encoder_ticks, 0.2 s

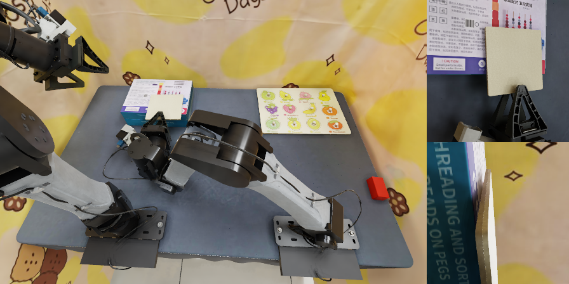R joints 73 142 73 70 71 -90, 301 192 84, 100 4 1, -1 -2 100, 32. L joints 34 88 92 -87 36 25, 283 315 257, 41 -42 -81, 1 -88 47, 91. Camera -88 3 558, 54 4 -84, 5 -100 -1
2874,3659,2880,2842,2851,1026,32,2439,3045,3095,1058,2452,2338,91

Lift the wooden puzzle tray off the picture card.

2885,3648,2855,2842,2865,1020,32,2439,3045,3095,1058,2452,2338,92
